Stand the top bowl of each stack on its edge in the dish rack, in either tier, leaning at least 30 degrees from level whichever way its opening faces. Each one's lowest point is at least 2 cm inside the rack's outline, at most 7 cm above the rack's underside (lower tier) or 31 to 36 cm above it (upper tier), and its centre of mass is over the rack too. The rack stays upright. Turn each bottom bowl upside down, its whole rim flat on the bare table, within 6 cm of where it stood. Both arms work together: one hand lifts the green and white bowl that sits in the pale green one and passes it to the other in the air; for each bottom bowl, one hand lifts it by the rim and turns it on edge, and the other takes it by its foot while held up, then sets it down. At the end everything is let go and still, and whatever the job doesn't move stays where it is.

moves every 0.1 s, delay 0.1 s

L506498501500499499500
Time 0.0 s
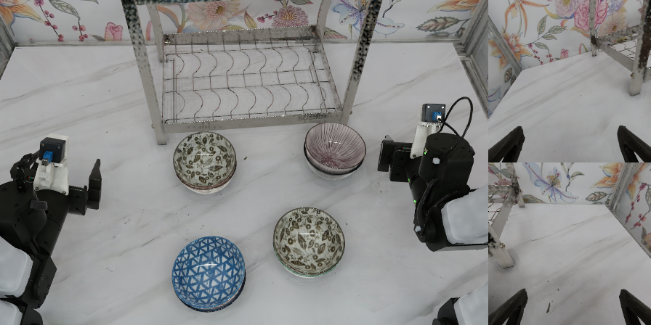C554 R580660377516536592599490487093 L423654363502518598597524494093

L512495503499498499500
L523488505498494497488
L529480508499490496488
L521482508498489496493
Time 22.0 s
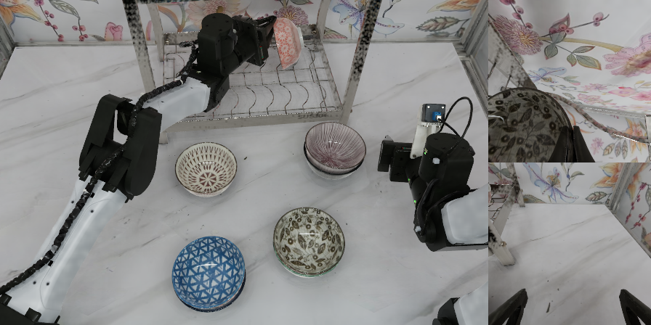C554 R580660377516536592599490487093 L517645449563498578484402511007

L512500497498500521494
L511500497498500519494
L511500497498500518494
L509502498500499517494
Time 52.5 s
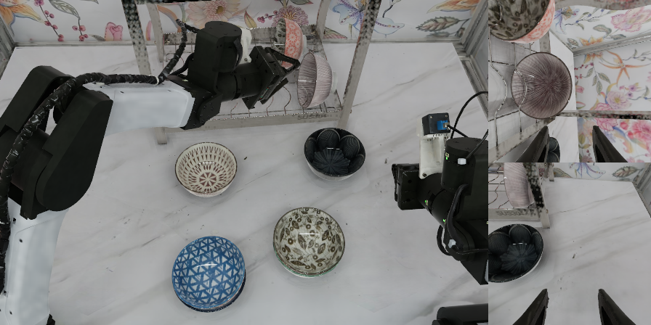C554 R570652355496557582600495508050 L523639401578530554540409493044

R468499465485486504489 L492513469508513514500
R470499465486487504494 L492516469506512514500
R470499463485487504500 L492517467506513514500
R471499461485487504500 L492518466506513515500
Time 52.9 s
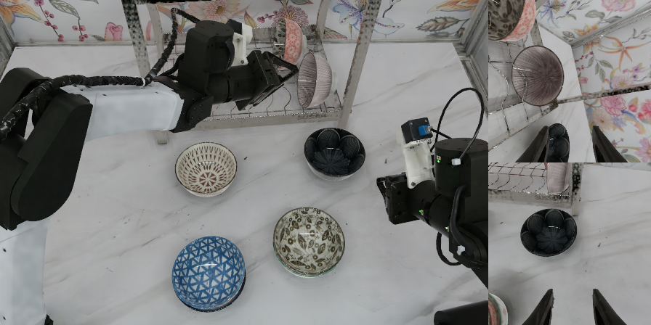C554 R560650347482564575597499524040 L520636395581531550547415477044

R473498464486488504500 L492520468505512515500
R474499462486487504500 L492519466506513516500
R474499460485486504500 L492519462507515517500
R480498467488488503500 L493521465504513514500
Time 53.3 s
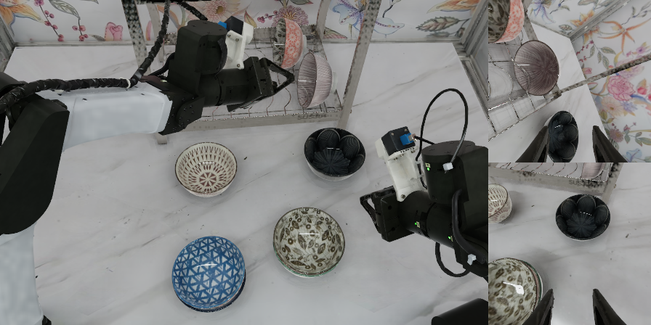C554 R550648337469571564592505539040 L518634389581535546554424463044

R484497471488489503500 L493522462505514515500
R487498474489490503500 L491522459506515517500
R489498479491492502500 L490523454507517519500
R492499484493494502500 L489520451509518520500
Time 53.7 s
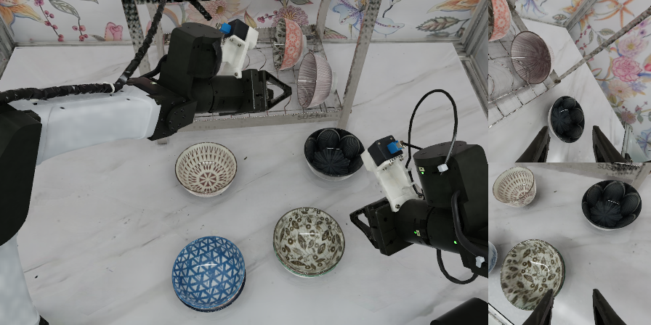C554 R545647330461575553587511548040 L516633380582540541557436449044

R496500489495497501500 L488520451509518520500
R498500492496498501500 L487524451509518521500
R499499494497499501500 L486526453509518522500
R499498495 L485528454509517522500
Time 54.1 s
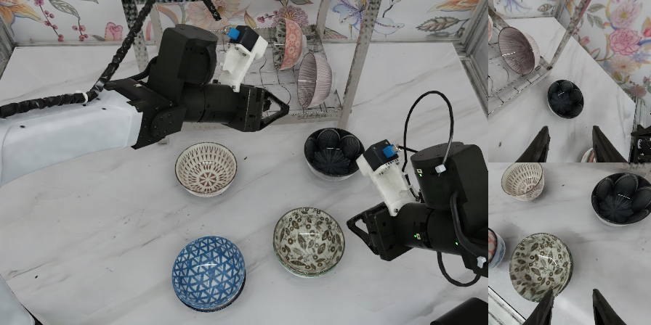C554 R544647328459577549585514551040 L514629368582545535555454430044

R499498496 L483529454509517522500
R499498497 L482529455509516523500
R499499498 L481529456509516523500
L480529456509515523500
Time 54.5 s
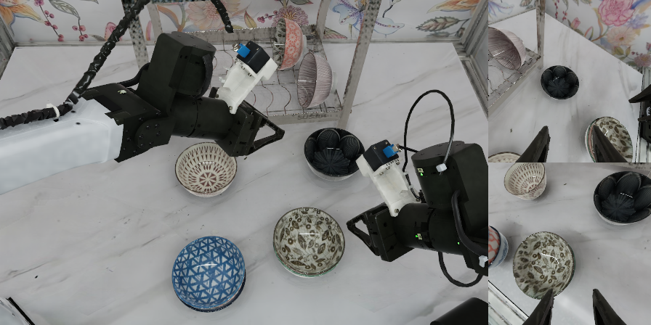C554 R543647327458577548585515551040 L511628356580552530548475416044

L479530457509515524500
L478530457509515524500
L478530460509515523500
L478532463507513522500
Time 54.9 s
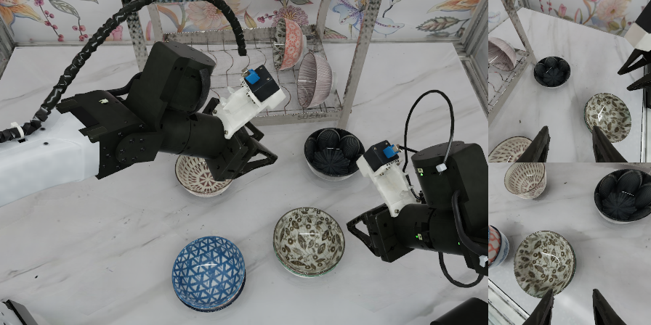C554 R543647326458577547585515551040 L508626345576559527536496407044

L480532470505510520500
L482532475503508519500
L483532478501507517500
L483531480500506516500
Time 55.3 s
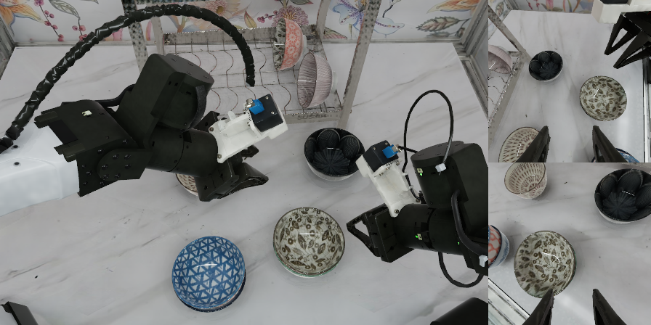C554 R543647326458577547585516551040 L505626337572565526525511404044

L484530482499505514500
L485529483498504513500
L487530486497503512500
L488530486497503512500
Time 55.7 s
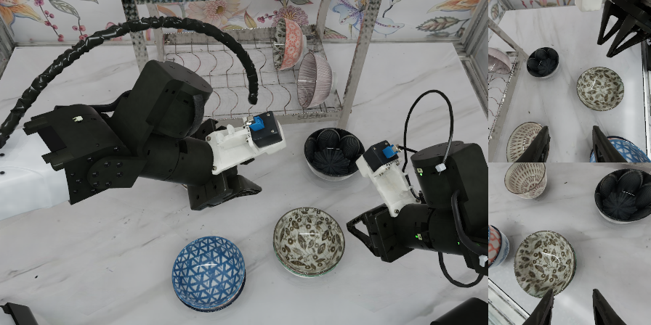C554 R543647326458577547585516551040 L503626334569567526519518403044

L488529486497503512500
L488528485497503512500
L489527488496502511500
L489528490495500510500
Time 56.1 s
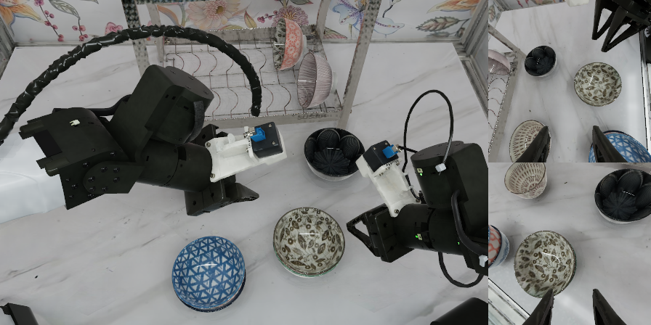C554 R543647326458577547585516551040 L503626331568569526515522404044

L490528493495500509500
L491527493494500508500
L491527492494500508500
L492526492494499508500
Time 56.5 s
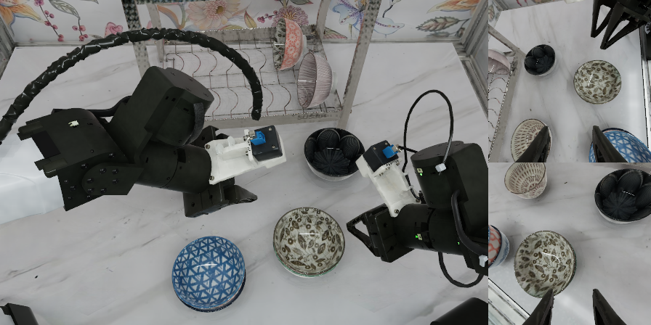C554 R543647326458577547585516551040 L502627331567570526514523404044

L493523493495499507500
L496516496496499505500
L498510499497499503500
L499506500
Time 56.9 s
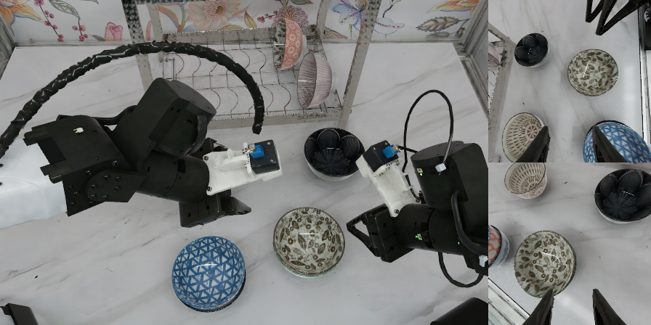C554 R543647326458577547585516551040 L500631329563574523512520403044

L500505501
L500502501
hold
hold
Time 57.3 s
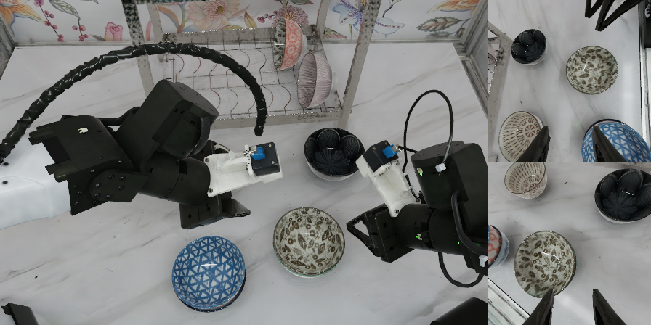C554 R543647326458577547585516551040 L500633329562575523513519403044

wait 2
R499502502500499500500
R498504504
R496508508501497500500
R494511510501496500500
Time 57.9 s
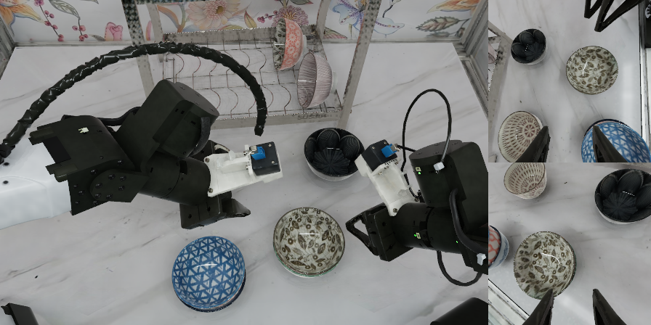C554 R543647327458577547585515551040 L500633329562576523513519403044

R492515511502494500500
R492519510501494500500
R493520510501494500500
R492519510501494501500
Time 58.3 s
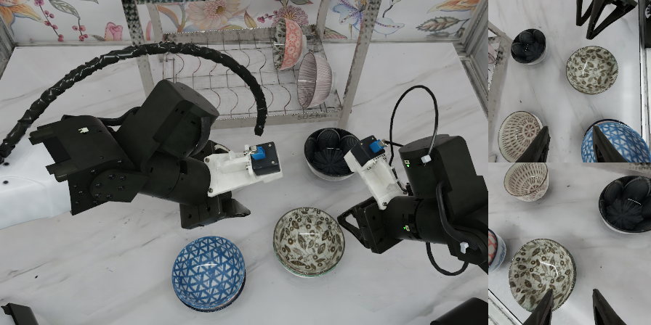C554 R540650331456577546582514555040 L500633329562576523513519403044

R493518508501494501500
R494518506501495501500
R495516503500496501500
R496516501
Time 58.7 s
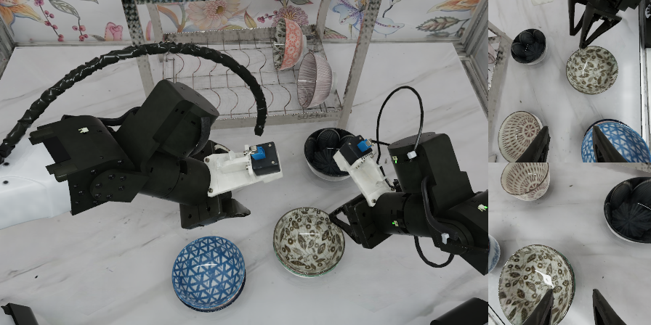C554 R538654334454577545580514558040 L500633329562576523513519403044

R497516499
R497517497498498500500
R498517497
R498518497
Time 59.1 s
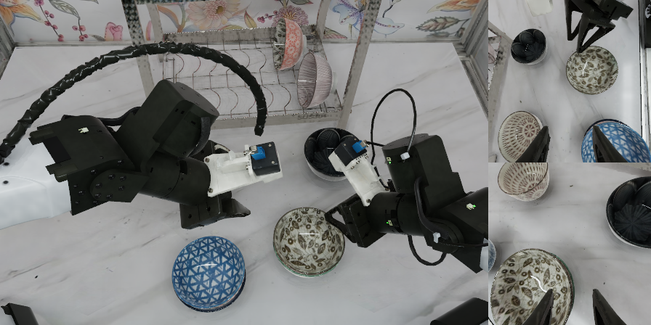C554 R537656336453576545580514559040 L500633329562576523513519403044

R499516495
R499516495
R499516495497499499500
R499514495
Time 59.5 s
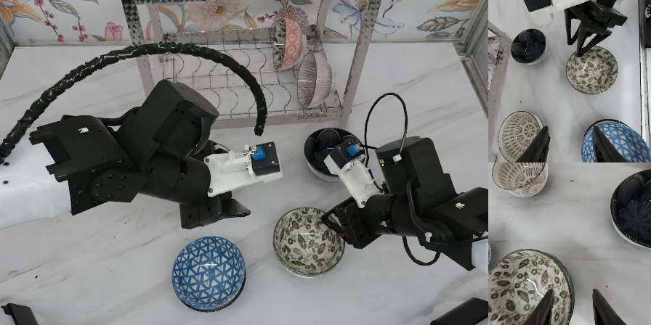C554 R536659336453577544579514559040 L500633329562576523513519403044

R500514495
R501514495
R502512495
R503512494
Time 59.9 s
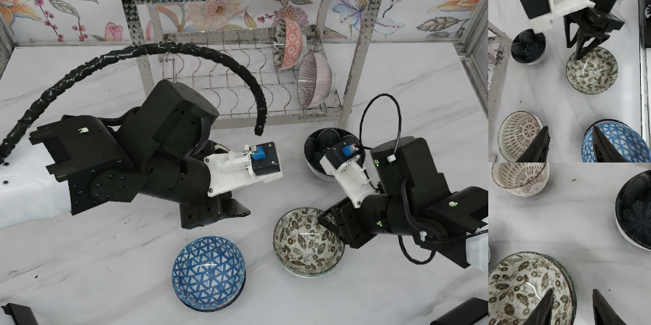C554 R535660337453577543578515560040 L500633329562576523513519403044

R504512494
R504511494
R505512493497501499500
R504510494
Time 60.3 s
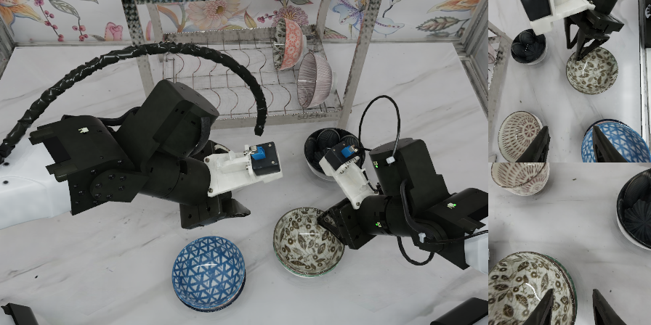C554 R535661336453577542579515560039 L500633329562576523513519403044

R503505497
hold
hold
hold
R500500499500500500461
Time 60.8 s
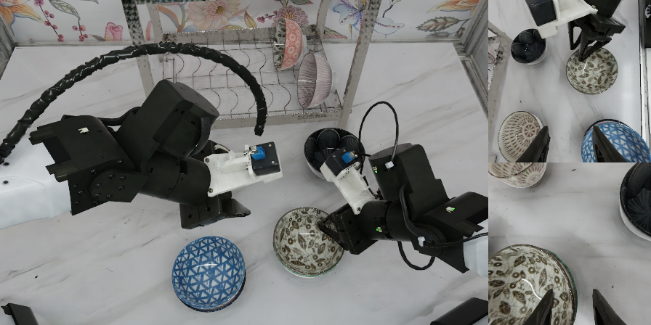C554 R536663335454579541579515560039 L500633329562576523513519403044

R500500499500500500461
R500500499500500500485
R501500500500500499495
R501500500500500499495
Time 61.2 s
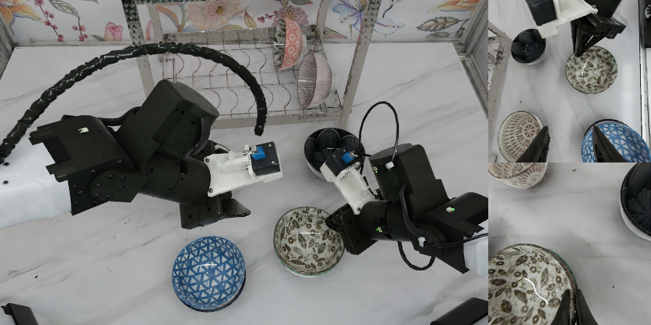C554 R536663335453578541579516560006 L500633329562576522513519403044

R501500500500500499495
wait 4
R501496500 L498498499500502499500
R501492500 L496495499
R500479500 L492489496499506498500
R499467500 L488483495499509497500
R496454504500497500495 L488474494500513495500
R494446507500495501495 L491467491501516493500
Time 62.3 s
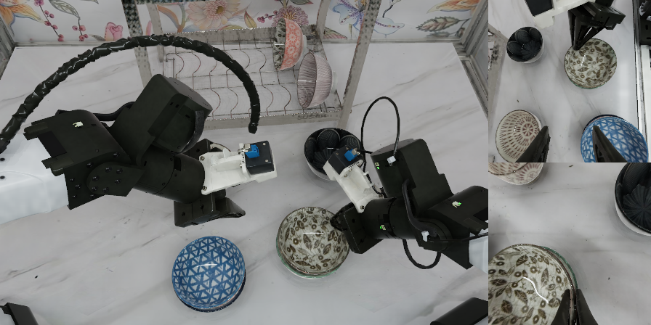C554 R537660334457581540580514558006 L498632329562576518509516402044

R492450510498491500495 L497466489500519493500
R492458510495488498495 L501470487499520493500
R489465511492485497495 L506475487498521494500
R485467511491483498495 L509483488497521495500
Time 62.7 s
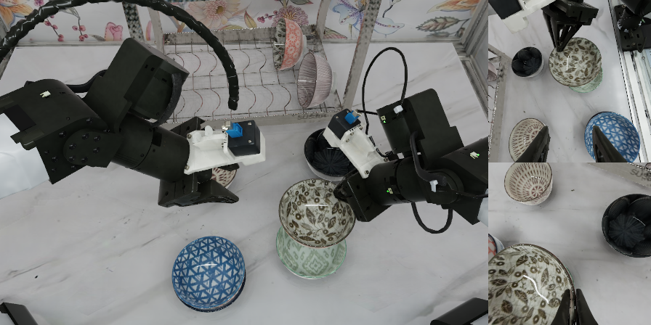C554 R537645339458583536578512562006 L497622328570571509496517402044

R480466511492483499495 L510489489496520495495
R478469509493484500495 L509490489497518495495
R480476504494486501495 L506491490498515495500
R481481500494488502495 L505491491498513496500
